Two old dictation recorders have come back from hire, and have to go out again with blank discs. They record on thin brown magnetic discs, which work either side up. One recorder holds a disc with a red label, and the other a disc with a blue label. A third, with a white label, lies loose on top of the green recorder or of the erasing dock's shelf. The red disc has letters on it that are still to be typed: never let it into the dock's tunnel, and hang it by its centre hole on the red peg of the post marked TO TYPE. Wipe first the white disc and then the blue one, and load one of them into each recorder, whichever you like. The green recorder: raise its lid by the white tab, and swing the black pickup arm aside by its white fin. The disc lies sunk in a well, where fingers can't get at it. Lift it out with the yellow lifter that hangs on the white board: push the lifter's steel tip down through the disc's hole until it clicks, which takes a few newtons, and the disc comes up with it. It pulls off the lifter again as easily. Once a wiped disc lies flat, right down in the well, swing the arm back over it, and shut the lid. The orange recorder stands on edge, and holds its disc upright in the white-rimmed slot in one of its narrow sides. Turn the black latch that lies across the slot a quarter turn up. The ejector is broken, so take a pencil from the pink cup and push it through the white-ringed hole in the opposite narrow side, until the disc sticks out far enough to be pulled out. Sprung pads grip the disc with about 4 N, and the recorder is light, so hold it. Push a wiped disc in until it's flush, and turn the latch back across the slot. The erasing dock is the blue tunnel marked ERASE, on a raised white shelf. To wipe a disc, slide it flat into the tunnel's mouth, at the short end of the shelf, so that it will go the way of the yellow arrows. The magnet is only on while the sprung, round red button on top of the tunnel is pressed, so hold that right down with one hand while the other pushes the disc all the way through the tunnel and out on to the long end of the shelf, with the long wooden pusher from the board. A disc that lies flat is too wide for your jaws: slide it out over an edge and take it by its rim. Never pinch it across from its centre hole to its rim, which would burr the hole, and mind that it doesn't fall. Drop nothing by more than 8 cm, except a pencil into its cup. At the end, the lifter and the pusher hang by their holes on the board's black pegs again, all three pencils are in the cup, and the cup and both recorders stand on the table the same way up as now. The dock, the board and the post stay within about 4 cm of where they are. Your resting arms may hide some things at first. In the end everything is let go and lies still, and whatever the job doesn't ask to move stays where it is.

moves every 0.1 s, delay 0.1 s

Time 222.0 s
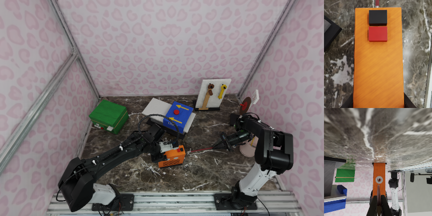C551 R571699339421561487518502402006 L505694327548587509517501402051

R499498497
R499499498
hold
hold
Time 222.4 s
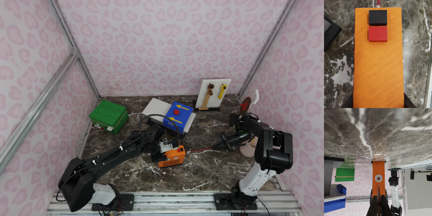C551 R571699339421559486518500402006 L505694327548587509517501402051

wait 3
R499505501
R497510500500501501495
R495514500
R494518500
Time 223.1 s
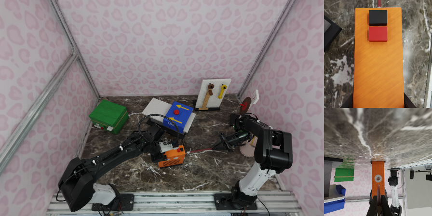C551 R570700338420558485518499402006 L505694327548587509517501402051

R495515501
R496512502502502501495
R497509503
R497508503
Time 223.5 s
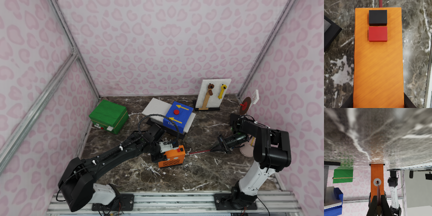C551 R569703337420558485518500402006 L505694327548587509517501402051

R498506503
R499505502
R499504501
R499504501
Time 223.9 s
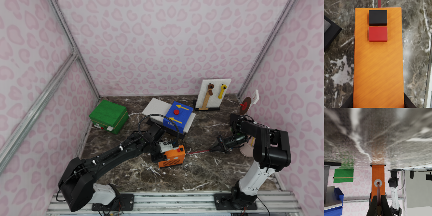C551 R568704338419558486518501402006 L505694327548587509517501402051

R497504500
R495503500
R493502500
R492500500
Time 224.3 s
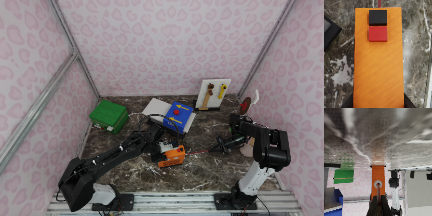C551 R567705337419557486517500402006 L505694327548587509517501402051

R492499500
R492498501
R493496502
R493495501
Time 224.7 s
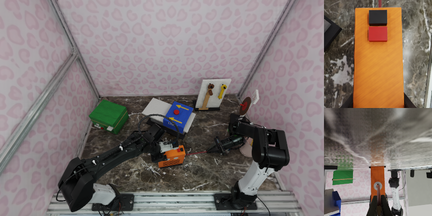C551 R564706337419557485517498402006 L505694327548587509517501402051

R495496501
R498496501
R500496502
R500496502
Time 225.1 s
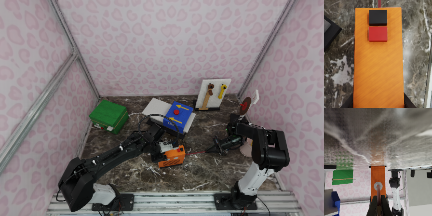C551 R563706337419557485517498401006 L505694327548587509517501402051

R500496502
R500496502503500499495
R500496501
R501498501
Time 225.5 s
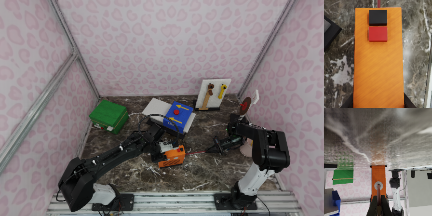C551 R563706337419557486517499401006 L505694327548587509517501402051

hold
hold
hold
R495500499
R490500498
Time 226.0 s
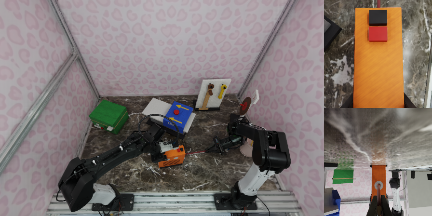C551 R562705337419558486517500401006 L505694327548587509517501402051

R485500497
R483500498
R482500498
R481500498
